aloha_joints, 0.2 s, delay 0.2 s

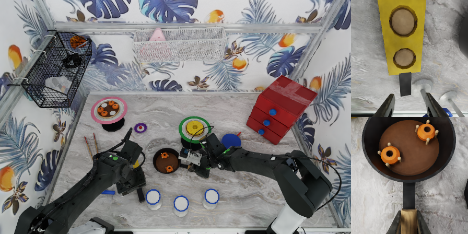R joints 39 100 53 -12 -19 -32, 275 -18 33, 18 55 -81, 96 -27 3, 20. L joints -24 68 43 -56 8 -45, 179 197 72, 8 -19 -98, 34 -92 21, 44. Camera -116 58 874, 62 -1 -78, -1 -100 1
[-0.417, 1.195, 0.757, -0.978, 0.147, -0.793, 0.48, 0.676, 1.737, 0.919, -0.216, -0.333, -0.550, 0.22]

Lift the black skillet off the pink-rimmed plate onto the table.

[-0.417, 1.196, 0.757, -0.981, 0.144, -0.794, 0.49, 0.670, 1.775, 0.906, -0.204, -0.343, -0.553, 0.00]
